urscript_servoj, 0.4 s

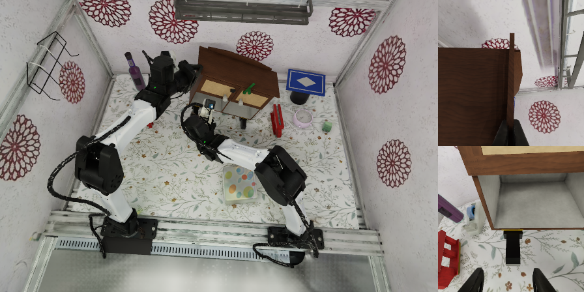R joints 51 118 81 6 32 46, 416 83 145, 88 24 -40, 5 -90 -43, 46. L joints -19 104 87 2 14 -69, 511 76 305, 80 -55 -24, 2 -37 93, 6. Camera -122 -21 935, 46 1 -89, 5 -100 1
servoj([0.8946, 2.0614, 1.4100, 0.1001, 0.5638, 0.8085]) # right
rq_move(129) # right
servoj([-0.3326, 1.8117, 1.5126, 0.0421, 0.2511, -1.2107]) # left
rq_move(239) # left

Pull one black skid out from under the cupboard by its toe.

servoj([0.9028, 2.1368, 1.4750, 0.0753, 0.5814, 0.8121]) # right
rq_move(128) # right
servoj([-0.3392, 1.8017, 1.5423, -0.0180, 0.2456, -1.1781]) # left
rq_move(255) # left
